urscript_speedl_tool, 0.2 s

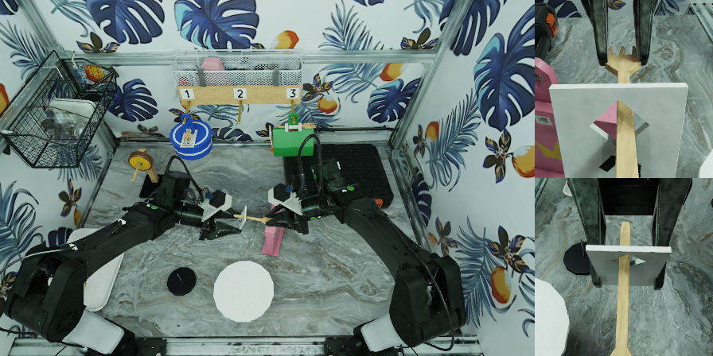R 9 675 405, -89 45 -1, -2 -2 100, 20. L -83 700 408, 94 35 -1, -1 1 -100, 42. Camera 898, 0 78 63, 100 0 0

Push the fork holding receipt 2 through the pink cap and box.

speedl(in_tool([0.037, -0.001, 0.042, 0.00, 0.00, 0.00]), a=5) # right
rq_move(230) # right
speedl(in_tool([-0.002, 0.000, 0.000, 0.00, 0.00, 0.00]), a=5) # left
rq_move(172) # left
